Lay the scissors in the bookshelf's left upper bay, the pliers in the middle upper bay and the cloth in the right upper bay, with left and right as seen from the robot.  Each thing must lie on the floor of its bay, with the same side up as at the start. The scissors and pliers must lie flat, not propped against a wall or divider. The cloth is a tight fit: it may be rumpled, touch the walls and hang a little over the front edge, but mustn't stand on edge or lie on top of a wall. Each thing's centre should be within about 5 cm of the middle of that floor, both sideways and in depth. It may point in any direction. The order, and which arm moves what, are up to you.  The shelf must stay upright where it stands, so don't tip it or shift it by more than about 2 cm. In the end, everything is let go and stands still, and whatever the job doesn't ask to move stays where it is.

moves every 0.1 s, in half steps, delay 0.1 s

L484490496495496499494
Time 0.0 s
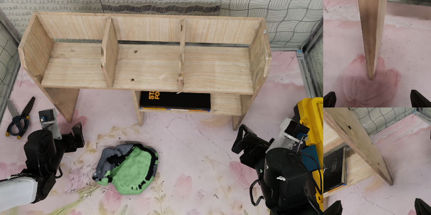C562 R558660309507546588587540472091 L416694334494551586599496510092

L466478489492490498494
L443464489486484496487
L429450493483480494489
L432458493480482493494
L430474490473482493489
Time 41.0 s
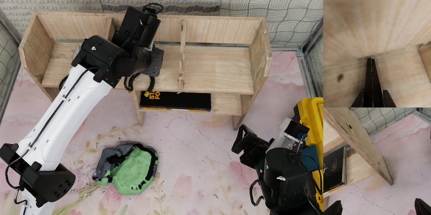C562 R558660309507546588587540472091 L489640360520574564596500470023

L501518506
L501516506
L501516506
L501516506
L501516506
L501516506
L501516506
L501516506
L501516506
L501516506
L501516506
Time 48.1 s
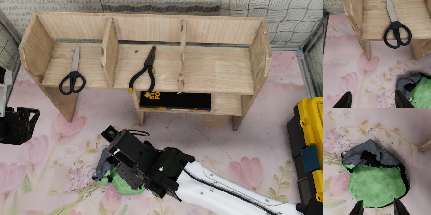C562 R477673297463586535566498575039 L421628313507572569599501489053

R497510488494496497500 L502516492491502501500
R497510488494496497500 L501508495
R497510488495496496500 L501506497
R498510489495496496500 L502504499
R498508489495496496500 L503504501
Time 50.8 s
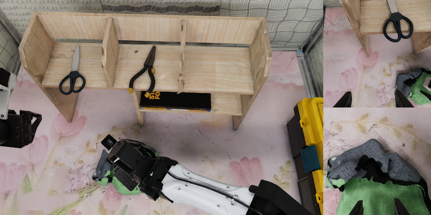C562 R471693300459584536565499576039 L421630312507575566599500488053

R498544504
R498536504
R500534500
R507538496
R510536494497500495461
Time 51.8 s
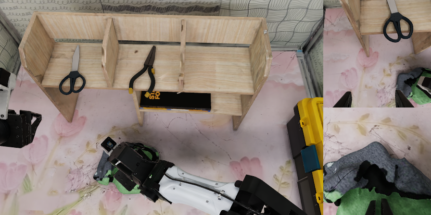C562 R468698301456581538565500576009 L421630312507575566599500488053

R513512495496500493492
R513498495496500493492
R513498495496500493492
R513498495495500496492
R511498496
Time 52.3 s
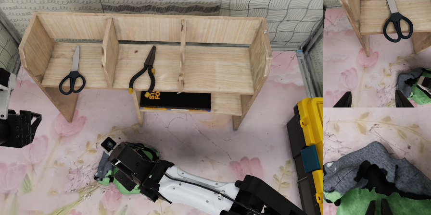C562 R469698301457582537565499576009 L421630312507575566599500488053

R511498496
R510498494
R510498494
R511498496
R511498496
R511498496
R511498496
R511498496
R511498496
R509498495
R506498494
R504498495
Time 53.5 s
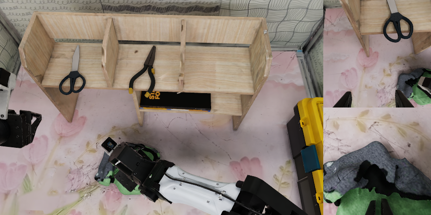C562 R469698300458583537565499576009 L421630312507575566599500488053

R502498496
hold
hold
hold
R502482499500502500492
R500466500503506501492
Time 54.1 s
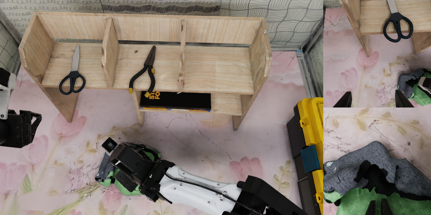C562 R470698300458583536565499576009 L421630312507575566599500488053

R501428502506512503492
R498392508508518507492
R502358511514524508492
R506344510514528508492
R524346509515530505492
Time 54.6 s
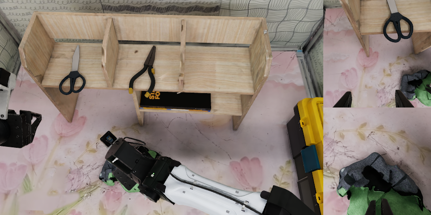C562 R471683300459582541569499572009 L421630312507575566599500488053

R539354508514532504492
R552364507513534502492
R561366506512534500492
R567366508513534502492
R572366509513534502492
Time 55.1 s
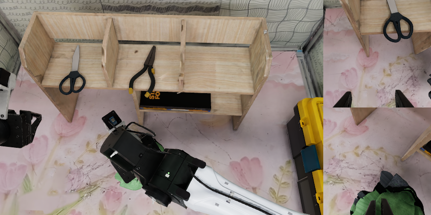C562 R477654300463577552580498559009 L421630312507575566599500488053

R578368508513534502492
R581368509513534502492
R590376512513534502492
R597380516514534501492
R608390519513536499492
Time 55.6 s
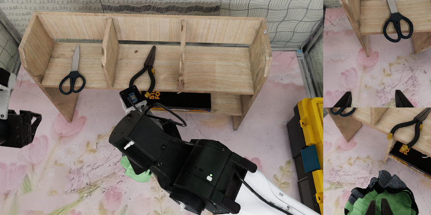C562 R489628300469572562589498546009 L421630312507575566599500488053

R617394523514538501492
R625404525514536501492
R631414526514536501492
R619430526512530500492
R596446523512524500492
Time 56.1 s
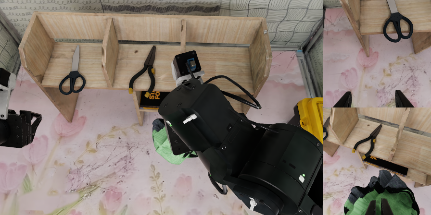C562 R511609304481567572596499527009 L421630312507575566599500488053

R572462521511518498492
R544474516508512498492
R532476516509508499492
R526474517509508499492
R526476517508508502492
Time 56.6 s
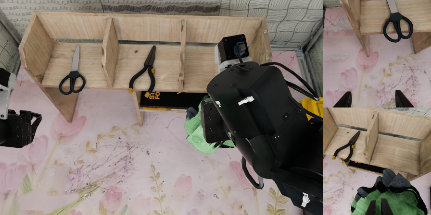C562 R524604305489565575599498517009 L421630312507575566599500488053

R522476515508506502492
R518478515508504502492
R511478512508502502492
R510478513509502504492
R510476513509502504492
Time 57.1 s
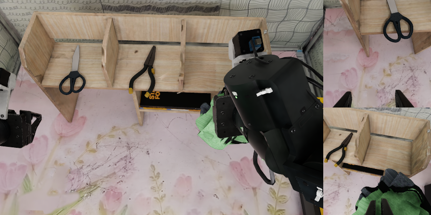C562 R529603307492565576599497514009 L421630312507575566599500488053

R512476514509504504492
R507478512509504504492
R503478512507502505492
R499480510507502505492
R499480510509502504492
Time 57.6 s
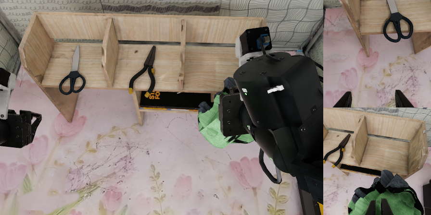C562 R531602307492564576599497512009 L421630312507575566599500488053

R495484512508500502492
R495484512506502503492
R495486512506502503492
R495486512506502503492
R494486513506502503492
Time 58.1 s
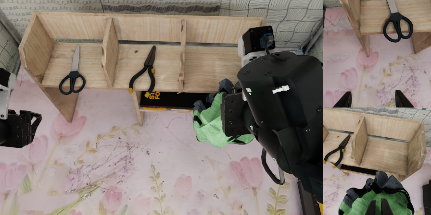C562 R532601307492564576599498512009 L421630312507575566599500488053

R494486513506502503492
R494486513506502503492
R494486513506502503492
R495486515506502503492
R494488513506502503492
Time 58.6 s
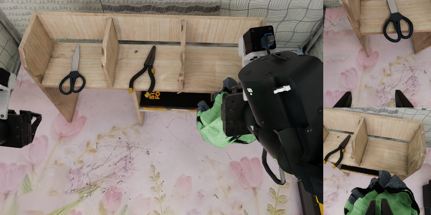C562 R532600307492564577599498512009 L421630312507575566599500488053

R494494513
R494496513
R495496515
R495496515
R495496515
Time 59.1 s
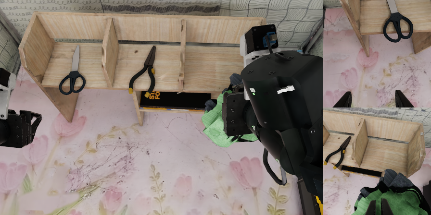C562 R532600306492563577599498512009 L421630312507575566599500488053

R494496513
R494496513
R494496513
R495498512
R495498512
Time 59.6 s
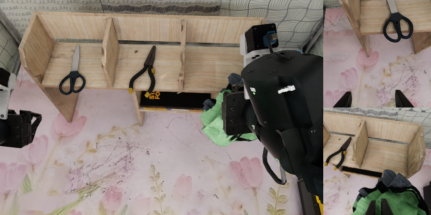C562 R532600307491563577599499512009 L421630312507575566599500488053

R495498512
R495498512
R495498512
R495498512
R497500511
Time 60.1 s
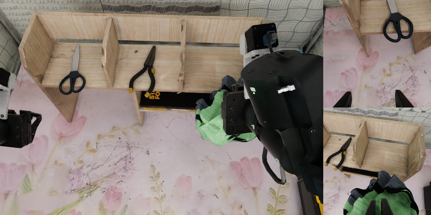C562 R531599307491562578599499512009 L421630312507575566599500488053

R498500508
R499500505
R500502504
R500502504
R500502504
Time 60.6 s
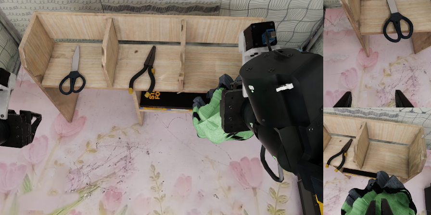C562 R531599308491562578599499512009 L421630312507575566599500488053

R500502504
R500502504
R500502504
R500502504
R500502504
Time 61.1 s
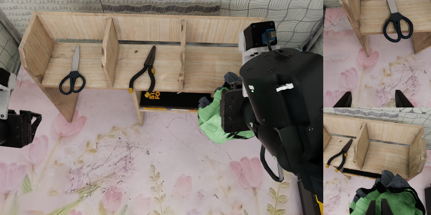C562 R531599308491562578599499512009 L421630312507575566599500488053

R502502503
hold
hold
hold
hold
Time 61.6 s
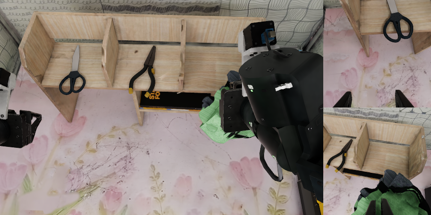C562 R531599308491562578599499512009 L421630312507575566599500488053

hold
hold
hold
hold
hold
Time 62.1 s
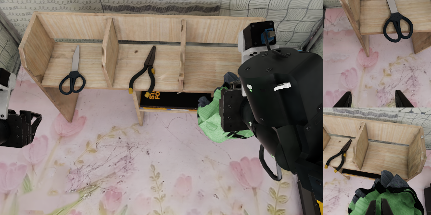C562 R531599308492562578599499512009 L421630312507575566599500488053

hold
hold
hold
hold
hold
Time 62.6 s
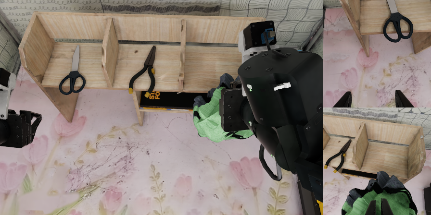C562 R531599308492562578599499511009 L421630312507575566599500488053

hold
hold
hold
hold
hold
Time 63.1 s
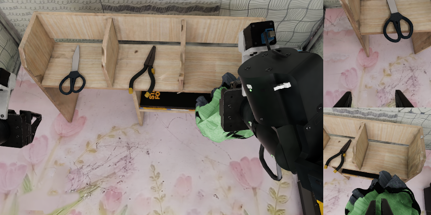C562 R531599308492562578599499511009 L421630312507575566599500488053

hold
hold
hold
hold
hold
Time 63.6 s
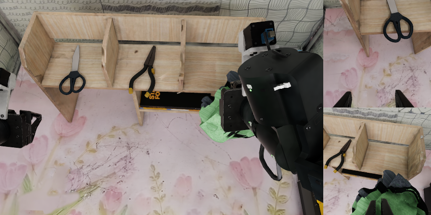C562 R531599308492562578599499511009 L421630312507575566599500488053

hold
hold
hold
hold
hold
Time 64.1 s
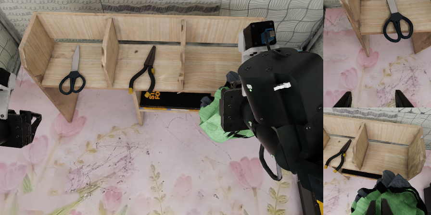C562 R531599308492562578599499511009 L421630312507575566599500488053

hold
hold
hold
hold
hold
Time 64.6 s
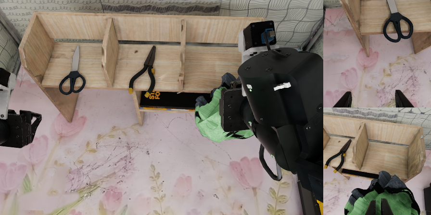C562 R531599308492562578599499511009 L421630312507575566599500488053

hold
hold
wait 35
R502500527502500499492
R502500552504500500492
R504500579507498500492
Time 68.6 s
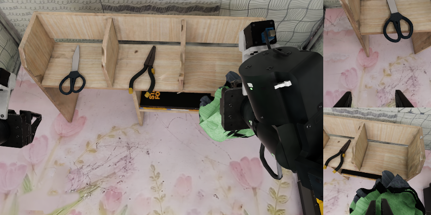C562 R532600310493562579599498511009 L421630312507575566599500488053

R496496590508496502492
R491494584509494504492
R486488584512492505492
R489478585515492505492
R493470580517492506492
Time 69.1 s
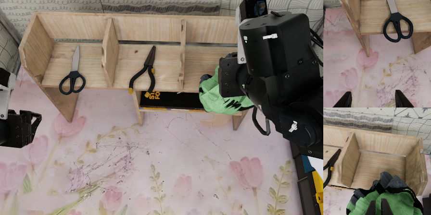C562 R534603326495561579600497509009 L421630312507575566599500488053

R495470584517494506492
R493474585517492506492
R491474581515494505492
R492476578515494505492
R492476574515494505492
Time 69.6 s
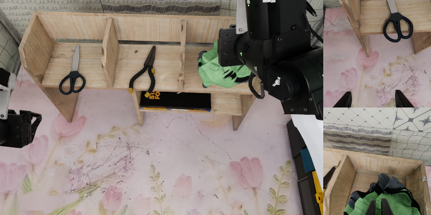C562 R535603343494557582600497509009 L421630312508575566599500488053

R496492565507494505492
R496508560502494503492
R494530542489496502492
R493550525481496499492
R495560499474496499492
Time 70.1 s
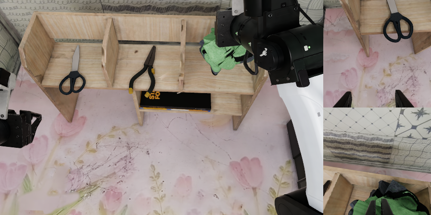C562 R535606355492557582599498511009 L421630312508575566599500488053

R499566478468498497492
R500558456469500499492
R498556444468500500492
R495560436467500498492
R498546429470500501492
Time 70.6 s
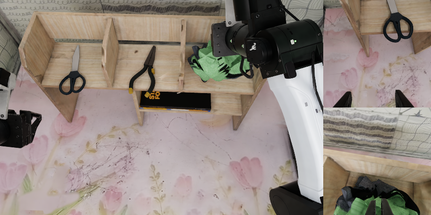C562 R535618353494570571599497511009 L421630312508575566599500488053

R496524433478500501492
R495516452486498504492
R495516471490498503492
R494522482490498503492
R493514492495500503492
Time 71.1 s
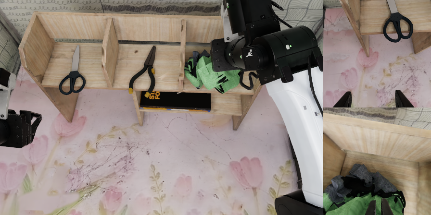C562 R535625346495578563599497511009 L421630312508575566599500488053

R495510496
R498512497
R497512499
R498506501
R498500504
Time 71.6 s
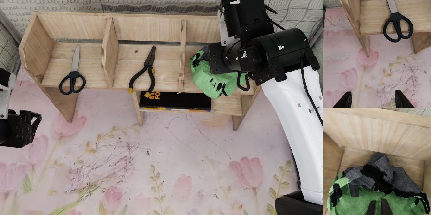C562 R535629347495579561599497512009 L421630312508575566599500488053

R496498500
R495496499
R495496496
R497494495
R496494493
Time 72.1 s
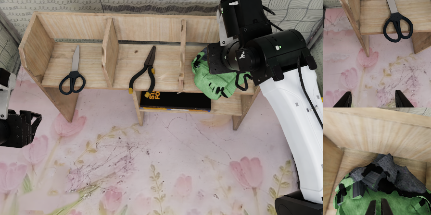C562 R535629348495579561599497512009 L421630312508575566599500488053

R496492493
R496492493
R496490493
R496490493
R496490493
R496490493
R496490493
R497492495
R499490494500500504538
R500490496500500504538
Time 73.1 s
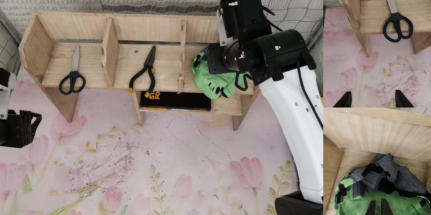C562 R535630348495579561599497512014 L421630312508575566599500488053

R499492494501500502527
R500490496
R501490495
R501490495
R502476496504500502500
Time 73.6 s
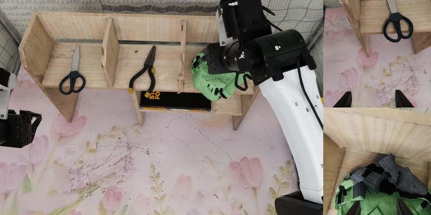C562 R534630348494579560599498512045 L421630312508575566599500488053

R502460496506500503500
R503432485511500503500
R503420473513500502500
R506444450
R512472440498502497500
